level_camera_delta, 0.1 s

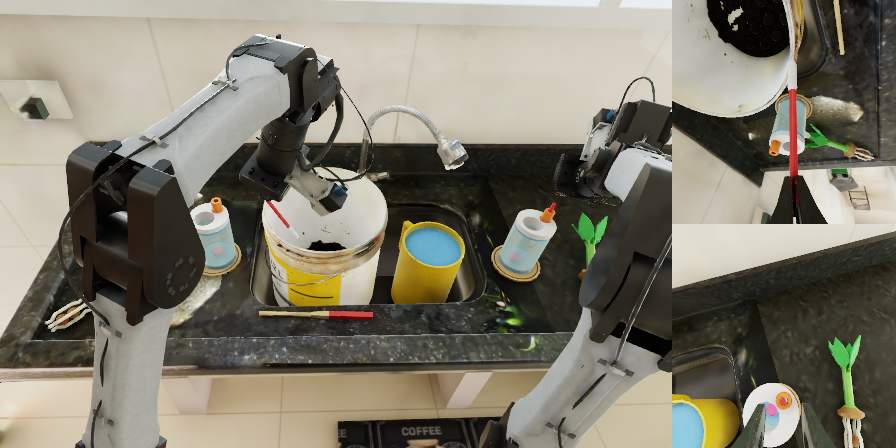R 445 465 582, 21 65 73, 96 2 -30, 27. L -94 443 499, -25 94 23, -36 13 -92, 5. Camera 702, 3 71 70, 100 -4 0

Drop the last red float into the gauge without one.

R500500500500500500501 L467487529511504517495
